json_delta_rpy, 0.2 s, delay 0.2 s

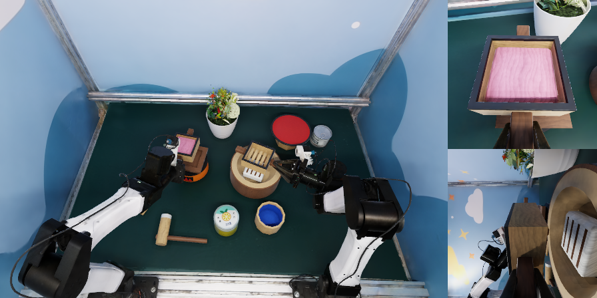R 375 -168 141, 40 92 -1, 0 -1 -100, 16. L 382 174 133, 77 -18 -61, -22 -98 1, 20. Camera -80 7 901, 56 1 -83, 3 -100 1

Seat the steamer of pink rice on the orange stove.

{"right": {"grip": 0.00}, "left": {"position": {"x": -2.3, "y": -3.3, "z": -4.2}, "rotation": {"roll": 0.0, "pitch": 0.1, "yaw": -0.2}, "grip": 0.00}}
